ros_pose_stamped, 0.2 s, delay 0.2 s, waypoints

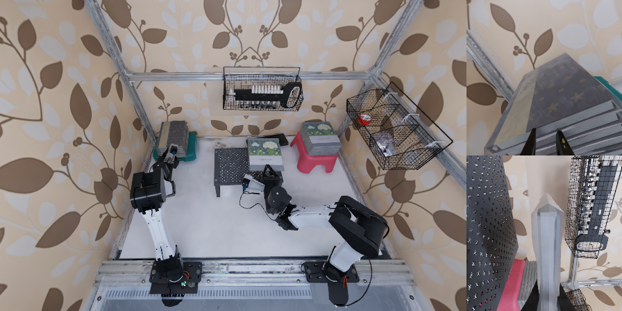R 360 -70 212, 100 1 4, -4 -1 100, 12. L 536 412 136, 100 8 3, 8 -86 -51, 19. Camera -120 71 887, 63 1 -77, 0 -100 -1
right_pose: {position: {x: 0.3595, y: -0.0703, z: 0.2125}, orientation: {x: 0.490, y: 0.490, z: 0.516, w: 0.503}}
right_gripper: {position: 0.0119}
left_pose: {position: {x: 0.5362, y: 0.4123, z: 0.1355}, orientation: {x: -0.679, y: 0.157, z: -0.684, w: 0.217}}
left_gripper: {position: 0.0190}

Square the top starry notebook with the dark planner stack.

right_pose: {position: {x: 0.4032, y: -0.1883, z: 0.2268}, orientation: {x: 0.473, y: 0.511, z: 0.525, w: 0.490}}
right_gripper: {position: 0.0000}
left_pose: {position: {x: 0.5114, y: 0.4107, z: 0.1388}, orientation: {x: -0.683, y: 0.152, z: -0.682, w: 0.214}}
left_gripper: {position: 0.0330}
